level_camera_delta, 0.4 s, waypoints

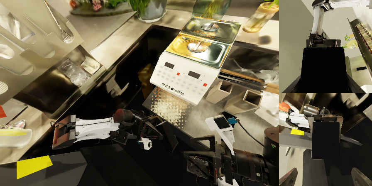R 113 371 -24, -86 45 25, 51 78 36, 94. L 33 405 24, 82 -30 -48, 50 79 36, 70. Camera 734, -14 88 46, 99 16 0

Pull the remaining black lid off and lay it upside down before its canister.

R447532516503505502501 L500500500500500500459
